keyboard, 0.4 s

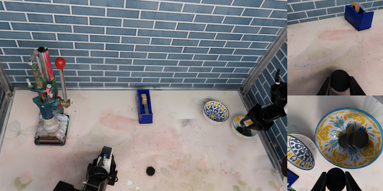R 559 789 546, -25 95 20, 63 31 -71, 33. L -13 844 375, 17 37 91, 98 3 -20, 33. Camera 888, 11 77 63, 99 -14 0

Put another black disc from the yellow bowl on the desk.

R> a2 r7 s15 i8 q11 l5 x13 L> d59 f18 s1 k2 e5 x13
